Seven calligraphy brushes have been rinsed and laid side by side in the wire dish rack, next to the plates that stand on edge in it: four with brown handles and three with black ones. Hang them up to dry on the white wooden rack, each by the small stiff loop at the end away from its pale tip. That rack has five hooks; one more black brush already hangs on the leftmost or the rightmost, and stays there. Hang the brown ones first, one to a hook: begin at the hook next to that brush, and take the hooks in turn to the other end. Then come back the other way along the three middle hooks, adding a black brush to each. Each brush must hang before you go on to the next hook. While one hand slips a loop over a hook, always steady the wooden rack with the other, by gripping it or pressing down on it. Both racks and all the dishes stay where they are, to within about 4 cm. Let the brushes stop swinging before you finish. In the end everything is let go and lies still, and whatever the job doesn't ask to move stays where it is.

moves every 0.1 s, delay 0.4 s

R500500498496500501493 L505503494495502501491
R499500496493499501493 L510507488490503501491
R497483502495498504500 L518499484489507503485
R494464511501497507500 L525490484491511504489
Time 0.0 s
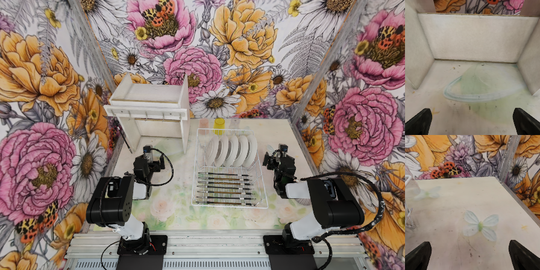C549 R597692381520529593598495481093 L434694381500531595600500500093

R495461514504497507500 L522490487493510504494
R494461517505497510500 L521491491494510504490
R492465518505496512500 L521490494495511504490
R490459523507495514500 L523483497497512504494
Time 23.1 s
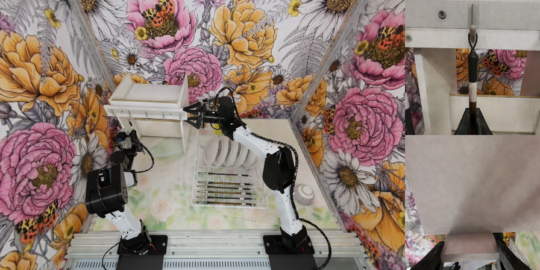C549 R478634396401501515501600500060 L415659394504480598600499495006

L501498506
L500498503
L498499502
L498501500
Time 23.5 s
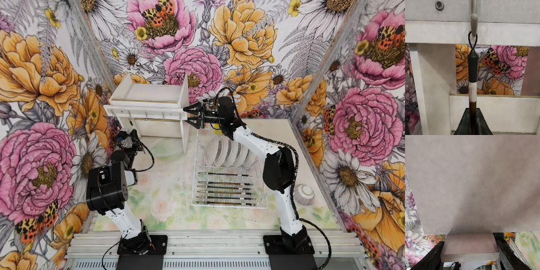C549 R478634396401501516501600500060 L415660396505481598600499495006

L498502500
L498501500
L498501500
L498501500
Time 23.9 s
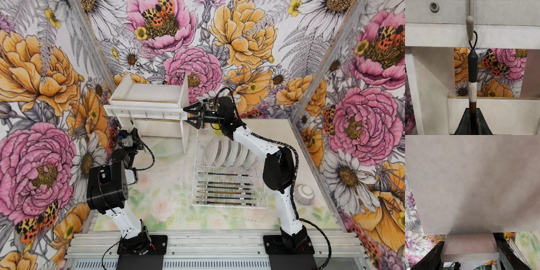C549 R478634396401501516501600500060 L416659397506480598600499494006

hold
hold
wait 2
L500500499500501500514
L500500499500501500512
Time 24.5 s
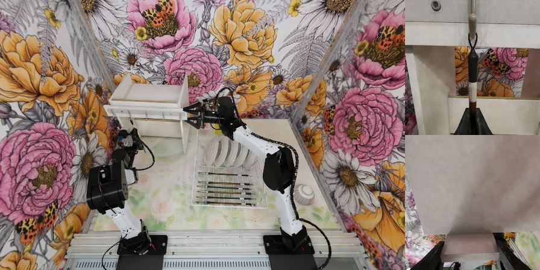C549 R478634396401501516501600500060 L416660397505480598600499495006

L503503490499502501509
L507506480497504502500
R500501500500500500527 L518512472493507505500
R500501500500500500527 L528514467491510508500
R499498502504499502518 L537512470490512511500
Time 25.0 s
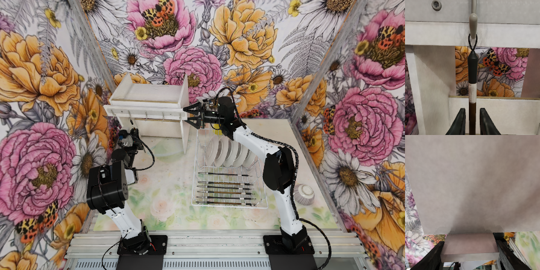C549 R478634396401501516501600500060 L416660397505481598600498495017

R499489503510499504500 L542516474488514512500
R509487501512499505500 L544521477486515512500
R519484498513498506500 L546524477485515511500
R532485495512498505500 L546527477485515511500
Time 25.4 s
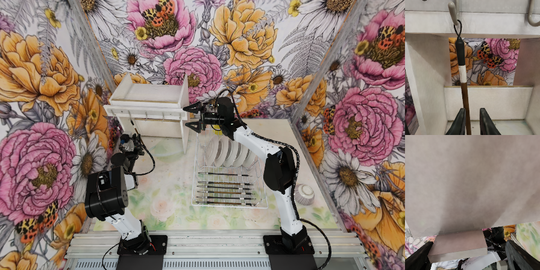C549 R478638395401506515505599489086 L420663390510487599599501490017

R544485494511498504500 L546527477484515511500
R549485496510499504500 L545527477485515512500
R548481495512499504500 L543527476485515512500
R543475492514498505500 L542526476485514512500
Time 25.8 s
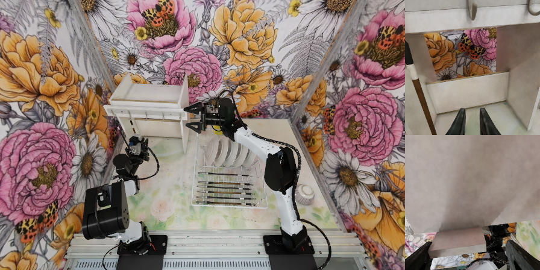C549 R480638394401505515504600491087 L432664384524498597597511477017

R539470489515497506500 L542525477485514512500
R533470489516497506500 L541522478486514513500
R530474491515498505500 L539516481488513513500
R525477493514498505500 L536512483490512513500
